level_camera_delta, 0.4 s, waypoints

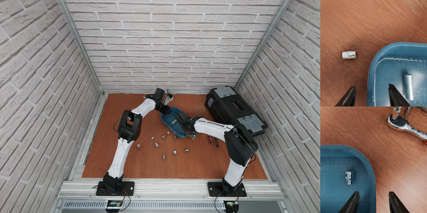R 219 834 466, 27 88 40, 67 13 -73, 44. L 61 834 642, 49 82 30, 68 -14 -72, 43. Camera 894, 1 77 63, 100 -1 0

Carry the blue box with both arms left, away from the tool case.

R500503501501500500501 L500504500499500501501
